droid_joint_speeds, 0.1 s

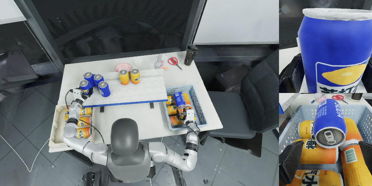R joints 16 -53 -31 -3 54 17 24, 281 -371 119, 96 3 -27, 3 -100 0, 80. L joints -70 76 -79 31 -101 -20 -24, 454 259 226, 94 -35 1, -35 -94 0, 66. Camera -177 -47 1070, 55 -3 -84, -9 -100 -2

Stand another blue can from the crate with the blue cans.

[-0.47, -0.07, 0.24, 0.26, -0.06, -0.02, -0.08, 0.06, 0.31, -0.25, 0.01, 0.23, -0.02, -0.38, -0.10, 0.54]
